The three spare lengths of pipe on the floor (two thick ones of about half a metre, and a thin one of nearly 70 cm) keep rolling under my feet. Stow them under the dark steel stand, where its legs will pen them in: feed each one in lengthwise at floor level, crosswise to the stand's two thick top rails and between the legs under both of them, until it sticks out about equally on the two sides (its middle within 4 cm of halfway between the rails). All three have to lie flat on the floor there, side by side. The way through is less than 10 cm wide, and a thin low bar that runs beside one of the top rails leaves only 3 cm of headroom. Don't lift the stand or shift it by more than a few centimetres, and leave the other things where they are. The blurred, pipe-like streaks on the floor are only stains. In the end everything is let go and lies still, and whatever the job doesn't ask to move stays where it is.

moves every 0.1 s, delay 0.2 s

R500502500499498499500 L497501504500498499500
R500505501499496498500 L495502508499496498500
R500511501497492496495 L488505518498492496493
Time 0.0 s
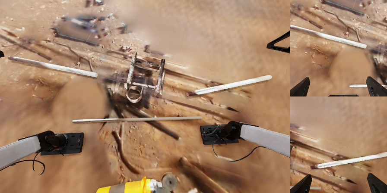C576 R611563310496587550600501507095 L390569300500588547600498504095

R500518502495487493495 L481506527497487493493
R500522502494484492492 L475507533498483492489
R501524502494481490495 L473508535499481491493
R501520502496483491500 L478505530500484491500
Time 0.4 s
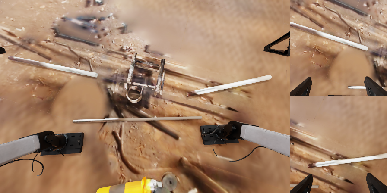C576 R611566310495588547599498514090 L386572305500591542599495512087

R500519501496482491494 L476505531501483491493
R500519501496481491494 L475507532501483491493
R499519501496482492500 L476509529501484491500
R499521501495481492494 L475513529501483491492
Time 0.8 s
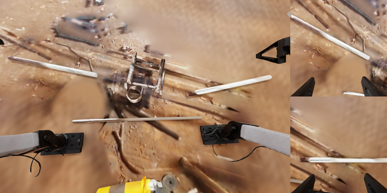C576 R611573310495591541595492529082 L378577314500593538595488529077

R498521500495481492494 L474515529501483491492
R498520499495481492500 L474513528501483492500
R498520498495481493495 L472517528501483492493
R498520497495480493495 L471519526500482491493
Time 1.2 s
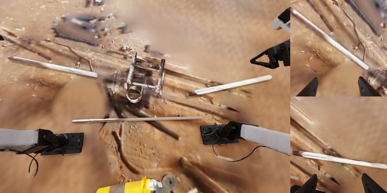C576 R611579310495593536588487545076 L370583322501594534588483544068

R498520497494481493500 L472520524501483491500
R498521496494481493494 L471522523500483492500
R498521496494480494494 L471524521500483492500
R498521494494481494500 L471524521500483492500
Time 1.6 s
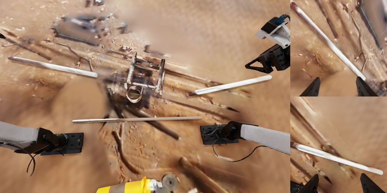C576 R610585310495595531579484560070 L361590329503595532578478559061

R498520494494480494495 L470527519500482492495
R497521493494480495495 L470529517500482491495
R497521493493480495500 L470530516500482491500
R497521492493480495500 L470531514499482492500
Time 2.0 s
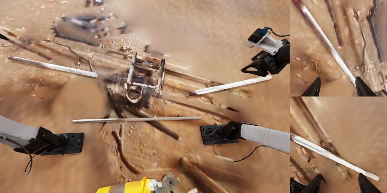C576 R610591309496596526567483573063 L352599334504596529565475572058

R497521492493479495500 L471533513499482492500
R497520490493480496500 L474533511499483493500
R497522489492479496495 L477536509497482494500
R497523488492477496495 L479539507496481496500
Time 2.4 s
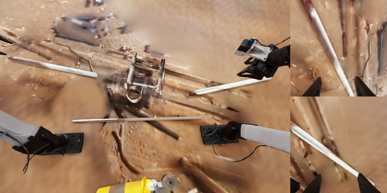C576 R609597308496598520552485584062 L343610338506596527550474582057

R497520488492480496500 L483533506496483497500
R497522486492478496500 L486532504494484499500
R497523485491476496500 L488533501492483501500
R497527482490473497500 L489528501492486502500
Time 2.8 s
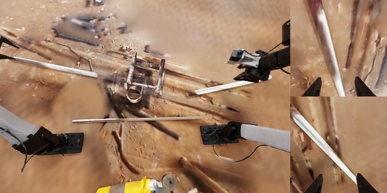C576 R609604306497599515535487593058 L339621340507597523536476590057

R497528481489471497500 L493522500493488503500
R497531482490471497500 L494514500495492502500
R497531484492472498500 L497508500497495502500
R498525487493478498500 L498506500498497501500
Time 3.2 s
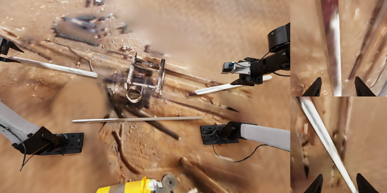C576 R608612302497600507513493599058 L336629339504598517524482595057

R498521491495482499500 L498506500
R498518494496485499500 L499507499
R498518492496487500500 L499506499
R498516491495489500500 L499506499
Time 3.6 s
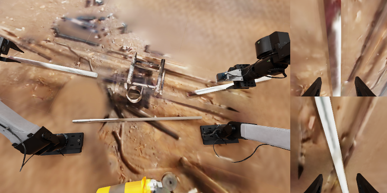C576 R607620299498600503493497600058 L335629339503599517522483596057

R498514492496490500500 L499506499
R498510492496492500500 L499507499
R498510491495493500500 L499507499
R498510491495494500500 L499506499
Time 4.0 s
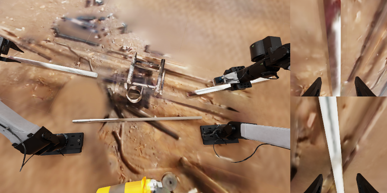C576 R607624299498600503484497599058 L335629340503598517522483596057

R498512490495494500500 L499506499
R497511489495495500500 L499507499
R497507489495496500500 L499506499
R498504490495496500500 L499506499
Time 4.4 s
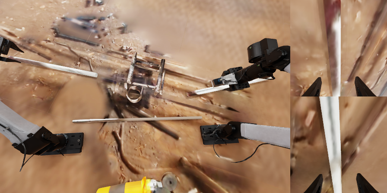C576 R607627299499600503480497598058 L335629340503598517522483596057

R498503490494497500500 L499506499
R498503489494497500500 L499507499
R497503489494498500500 L499506499
R497502489495498500500 L499506499
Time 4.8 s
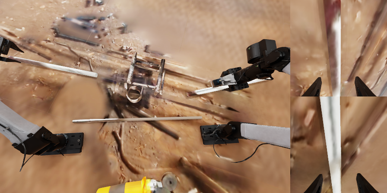C576 R607627300499600503479496598058 L335629340503598517522483596057

R497502489495498500500 L500506499
R498502489495498500500 L500505500
R498502488494498500500 L500505500
R497502488494498501500 L500505500
R497502488494498501500 L500505499
R497502488494498501500 L500505499
R497502488494498501500 L500504500
R497502488494498501500 L500504500
R497502489495498501500 L500504500
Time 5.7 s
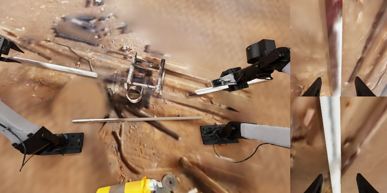C576 R607627300499600503478496598058 L335630339502599516521484596057

R498502490495499500500 L500503500
R498501493497499500500 L500502500
R498501495 L500502500
R499501496 L500502500
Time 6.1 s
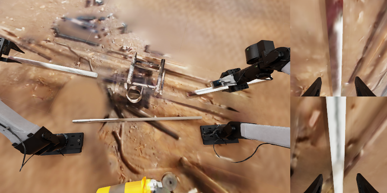C576 R607628298499600500477499597058 L335630339502599516521484596057

R499501496 L500502500
R499501496 L500502500
R499501496 L500502500
R499501496
R500501496
R500501497
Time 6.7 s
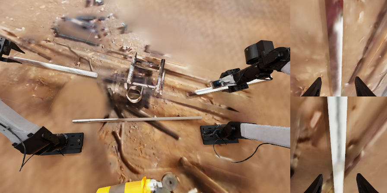C576 R606628298499600500477500597058 L335630339502599516521484596057

R500501498
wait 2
R500505499 L500505499498500500500
R500510499 L500509499
R500520501 L501519499495500501500
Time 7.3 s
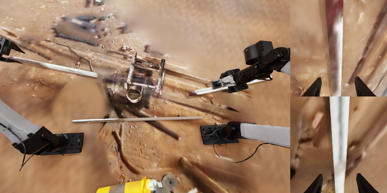C576 R606628297499600499477501597058 L335631339502599516521484596057

R501527505 L502527499494500501500
R501527508503500500500 L501530499494500501500
R501523511505500500500 L500527500496500501500
R502514513506500500500 L498519499
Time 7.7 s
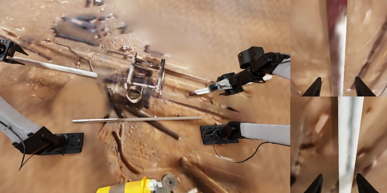C576 R606635294498600494476506597058 L335636339501599511521489597057

R502508513506500500500 L498513499
R501503512505500500500 L498508499
R501502510504500500500 L499506499
R501502510504500500460 L499505499499500500460
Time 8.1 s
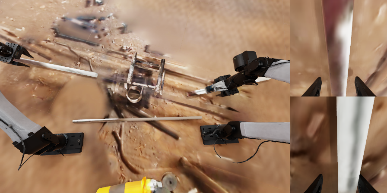C576 R606640294498600495476505597058 L335641339501600509522491597057

R501502510504500500460 L500505498499500500460
R501501507503501500463 L500504498499500500463
R501501505503501500475 L500504498499500500476
R501501505503501500475 L500504498499500500476
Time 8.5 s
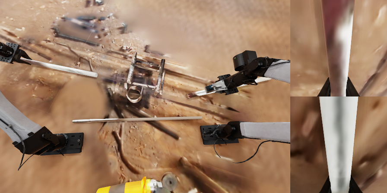C576 R606640295498600496476503597026 L335641339500600509522491597025

R501501505503501500475 L500504498499500500476
R501493505 L500496498
R501486505 L500489498
R499483506503502500490 L502486498
R496480506503503499490 L505483498
R487476510504508499490 L517479496
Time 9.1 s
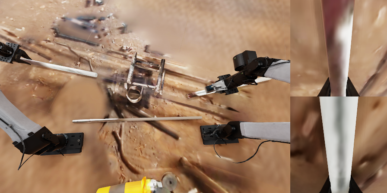C576 R606640295498600496476504597026 L334641340500600509522492597025

R479473513505514498490 L526474495500500500490
R471474514506520497490 L537468494500501501490
R468477514506525496490 L543462496
R473481512505524496490 L537461499504500502490
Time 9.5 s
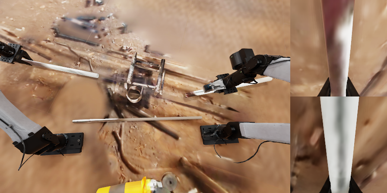C576 R600636295499600494479506598026 L338641337500600504522496598025

R476487512505525496490 L536462501505499503490
R477493512505526495490 L537466501505499503490
R479497511504524496490 L534472499504499502490
R483501511504521496490 L536475501503499502490
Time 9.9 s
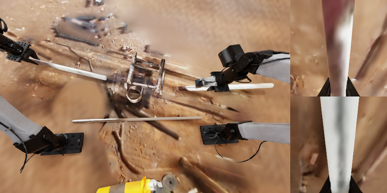C576 R590634297500600495496505600026 L352637336498600501525499597025

R487502513505519497490 L539477506504499502490
R490502515506515497490 L535478506504498502490
R493501516506511498490 L533480507504498502490
R497500517506508499490 L527481508504498501490
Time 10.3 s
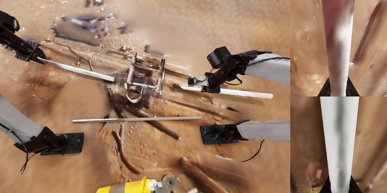C576 R584636296503600493513507599026 L363636336494600499526502597025

R499498516506506499490 L523482508504498501490
R499498515506505499490 L518482507504498501490
R500497514505504498490 L513485506503498501490
R501497512505503498490 L510487506503498501490
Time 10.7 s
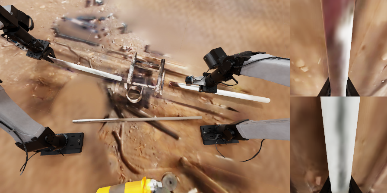C576 R583638297503600494518506598026 L373636339493600499527503596025

R501496512505503498490 L508489506503498501490
R501496511505503498490 L507491505503498501490
R501496511504503498490 L506493505
R502496511504502498490 L503493505
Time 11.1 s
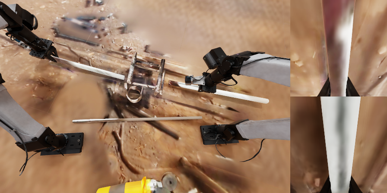C576 R582638297502600494519505598026 L376636340493600500526502596025

R502496511504502498490 L502496504
R502496511504502498490 L501499503
R502496511504502499490 L500499503
R502496511504502498490 L500498503
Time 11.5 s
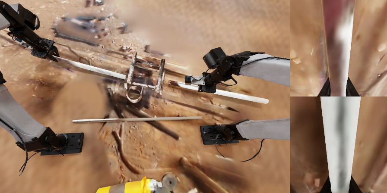C576 R582638297503600494519505598026 L378636341492600500526502597025

R502496511504502498490 L500498503
R502496511504502499490 L500498503
R502496511504502499490 L500498503
R502495511504502498490 L500498503
R502495511504502498490 L500498502
R502496511504502498490 L500499502
R502496511504502498490
R502495511504502499490
R502495511504502499490 L500498500
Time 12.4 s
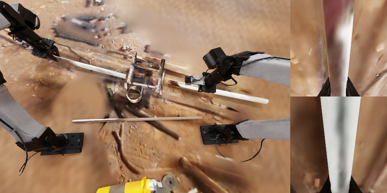C576 R582638297503600494519505598026 L378636341493600501525501597025

R502495511504502498490
R502496511504502498490
R502496511504502499490 L499498500
R502495511504502499490 L499498500
R502495511504502498490 L499498500
R502495511504502498490 L499497500
R502495511504502499490 L499497500
R502495511504502499490 L499497500
R502495511504502498490 L499497500
R502495511504502498490 L499498500
R502495511504502499490 L499498500
R502495511504502499490 L499497500
R502495511504502499490 L499497500
R502495511504502498490 L499497500
R499495512504502498490 L502497499
R496495512504502498490 L505497498
R486496515503502497490 L515497494
R477496517503502496490 L525494492
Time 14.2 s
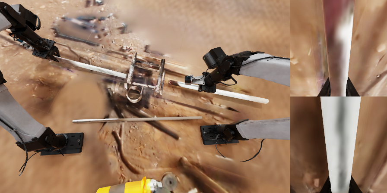C576 R582638298503600495520505598026 L378637341493600500524501597025

R469497519503502497490 L535490489
R468498517502503497490 L541485490503502501490
R474498513501504497490 L535483492504501501490
R479499511501504498490 L534484491503500500490
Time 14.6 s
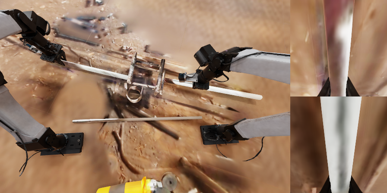C576 R573638303504600496518503598026 L386640337493600498525504597025

R482499509501504499490 L534487488
R484500507501504500490 L534488487
R487500506501503500490 L537488485
R490500505 L541487486
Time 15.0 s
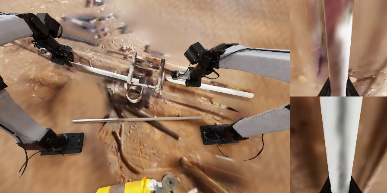C576 R565639306504600497519502598026 L398639334491600499526503597024

R493500505 L539487486
R495499504501502501540 L539488486
R497498504501502501540 L539489486502498498490
R497498503501502501533 L537490486501498498490
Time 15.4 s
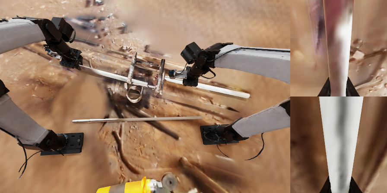C576 R563640307504600497520502598029 L411639329490600500527503596024

R499496503 L539491486
R500494503501501500500 L540493486501499497490
R502492503 L537493487501499497490
R511489501501501499500 L538494487500498497490
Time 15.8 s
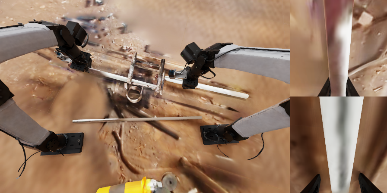C576 R563640307505600497520502598065 L424640326490600501526502596024

R519486500 L540495488500498497490
R520485500 L535495489500498497490
R529485497 L530496491499499496490
R535487494502499500500 L526497493498499496490
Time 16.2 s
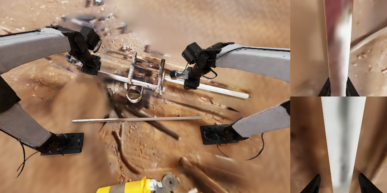C576 R566639306507600495521503598065 L436640322491600502526501596024

R541490491 L524498494498499496490
R542492492 L520498496498499496490
R542493492502497501500 L516499496497499496490
R542494493502497501500 L514500496497500496490
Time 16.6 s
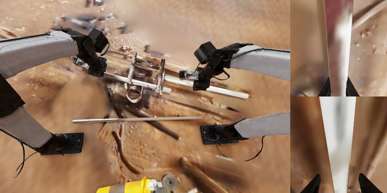C576 R578637303507600495523503597065 L443640320491600503525499597024

R530495497503497501500 L511499497497500496490
R530496498504496502500 L509499497497501496490
R532496497504496502500 L508499498497501496490
R539496496504496502500 L508499498497501496490
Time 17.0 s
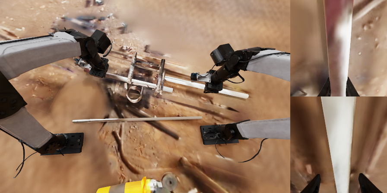C576 R592636299508599493525504597065 L445640319491600504524499597024

R530496499504496501500 L508499498497501496490
R530496500505495501500 L508499498497501496490
R533497498504495501500 L508499498497502496490
R540497496504496501500 L508499498497502496490
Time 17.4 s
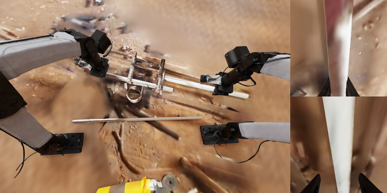C576 R603636296507599493525505597065 L445640319491600504524499597024

R531497498504496501500 L508499498497502496490
R530497498504495500500 L508499498497502496490
R533497498504494500500 L508499498497502496490
R541497496504496500500 L508499498497502496490
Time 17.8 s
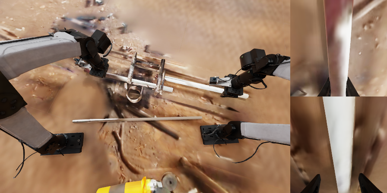C576 R615636293506600493525505597065 L445640319491600504524499597024

R533497498504496500500 L507499497497502497490
R529499499504494500500 L505499496497502498490
R527500500504494499500 L502499496497501499490
R527502500504495499500 L501500495497501499490
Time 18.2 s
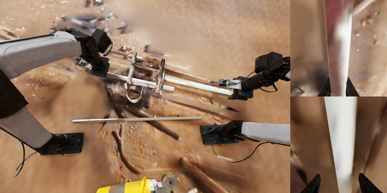C576 R626636290506600493526505596065 L447640320493600503524498597024

R525503500504496499500 L500500496
R516503502503496500500 L500500496
R513504502502497500500 L500500496
R511505503502497500500 L500500496
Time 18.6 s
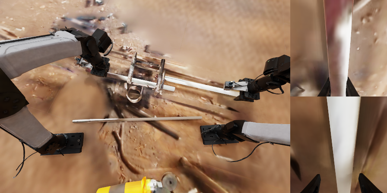C576 R634636288506600495524503597065 L447640320494600503524499597024

R511506503502498500500 L500500496
R511505503503498500500 L500500497
R511505503503499500500 L500500498
R509504503503499500500
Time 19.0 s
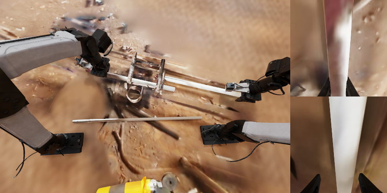C576 R636638288506600495522504597065 L447640319494600502524500597024

R506505503
R505506504
R504505503
R503504503
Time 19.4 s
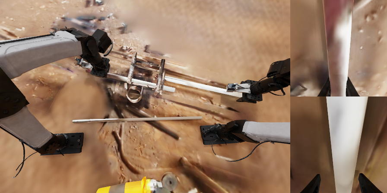C576 R639639287507600495522503598065 L447640319494600501525501597024

R501503502
R501503502
R500503502
R500502502
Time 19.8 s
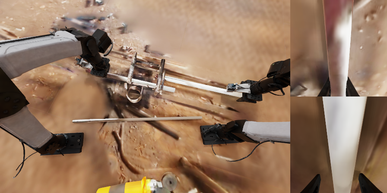C576 R640639288507600496521503598065 L447640319494600501525501597024

R500502501
R500502501
R500502501
R500502501
R500502501
R500502502
R499501502
R499501502
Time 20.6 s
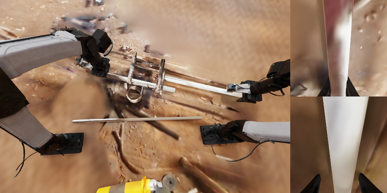C576 R640640288507600496521502598065 L447640319495600501525501597024

hold
hold
R499500501500500500460 L503500499
R499500501500500500460 L507500498
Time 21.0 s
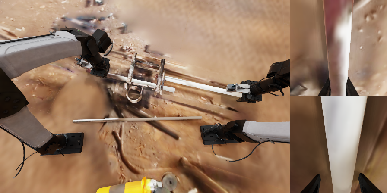C576 R640640288507600497521502598065 L447640319495600501525501597024

R497499501500500500460 L516499495
R496497501500500499474 L526499492501500501490
R486494503500500498476 L534500489
R477491505499500498476 L537502488
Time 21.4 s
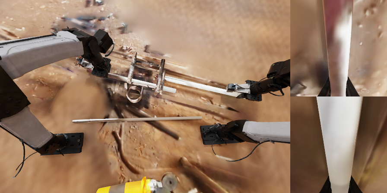C576 R640640288507600497521501598026 L450640318495600501526501596024

R465489507499501497476 L529503491500497501490
R460488507499502497490 L521503493499496500490
R466488504500504497490 L512503494499496500490
R466491504500506498490 L506502495499496500490
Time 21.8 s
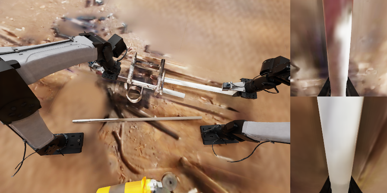C576 R632639291508600497517502599026 L463640315495600502529500596024

R464492504500507498490 L505502496499496500490
R464493506500506498490 L505502498499497500490
R462494506501506499490 L504501498
R463494507501507499490 L504500499
